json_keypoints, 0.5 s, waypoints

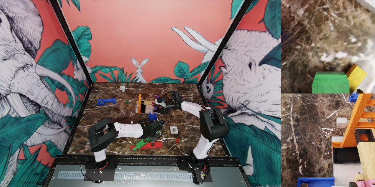R 346 -63 124, 9 87 -48, 100 -6 7, 44. L 187 -59 38, 31 -39 -87, -79 -62 0, 58. Camera -129 56 874, 64 -1 -77, 1 -100 1
{"right": {"points": [335.4, -167.9, 181.9, 313.5, -61.3, 121.8, 377.7, -65.1, 126.2]}, "left": {"points": [150.4, -11.7, 141.5, 156.5, -83.1, 37.6, 218.4, -34.8, 37.6]}}

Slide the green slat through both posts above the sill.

{"right": {"points": [335.4, -167.9, 181.8, 314.0, -61.4, 121.8, 377.3, -65.1, 126.2]}, "left": {"points": [151.8, -12.5, 140.2, 157.3, -84.3, 36.3, 220.6, -36.1, 36.8]}}
